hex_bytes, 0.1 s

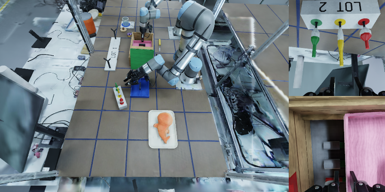R 10 926 1232, 0 100 2, -4 2 -100, 17. L -116 790 554, -81 49 -31, 36 0 -93, 33. Camera 1014, 3 87 48, 100 -3 0

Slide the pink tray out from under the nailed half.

8007DD80181B7FF7FECCB8008008008008008009DC
